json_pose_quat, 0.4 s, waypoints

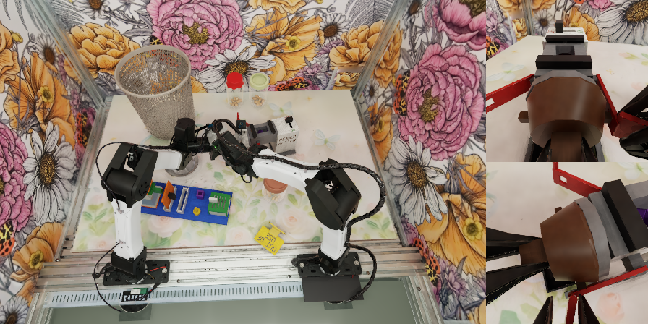R 370 -36 121, 70 -3 -72, -5 -100 -1, 23. L 420 -6 108, 23 -95 -22, -97 -23 -1, 22. Camera -155 -19 937, 51 -2 -86, -4 -100 0
{"right": {"position": [0.370, -0.036, 0.121], "rotation": [0.005, 0.927, -0.024, 0.375], "gripper": 0.023}, "left": {"position": [0.420, -0.006, 0.108], "rotation": [0.384, 0.610, -0.487, 0.493], "gripper": 0.022}}

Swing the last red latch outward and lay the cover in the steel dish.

{"right": {"position": [0.371, -0.038, 0.122], "rotation": [0.008, 0.926, -0.021, 0.376], "gripper": 0.014}, "left": {"position": [0.421, -0.005, 0.107], "rotation": [0.381, 0.614, -0.485, 0.491], "gripper": 0.014}}
